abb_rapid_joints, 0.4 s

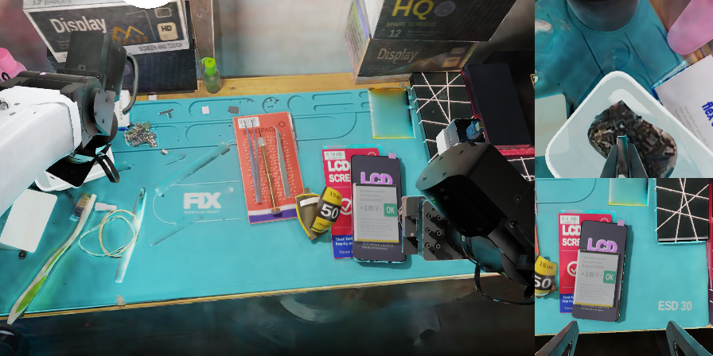R joints 43 77 54 -51 18 43, 236 -156 121, 41 -2 -91, -4 -100 1, 77. L joints -10 112 72 -42 -29 -71, 387 329 41, 21 46 -86, 89 -45 -3, 9. Camera 107 92 653, 34 -8 -94, -9 -99 5
T_ROB_R: MoveAbsJ [43.4,76.5,54.4,-50.9,17.7,43.2], vmax, fine, tool0;
T_ROB_R: g_MoveTo 77.3;
T_ROB_L: MoveAbsJ [-10.0,111.6,72.1,-42.0,-29.2,-70.5], vmax, fine, tool0;
T_ROB_L: g_MoveTo 9.4;

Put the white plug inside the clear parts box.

T_ROB_R: g_MoveTo 77.5;
T_ROB_L: MoveAbsJ [-9.4,112.9,71.7,-39.7,-27.0,-68.9], vmax, fine, tool0;
T_ROB_L: g_MoveTo 2.3;
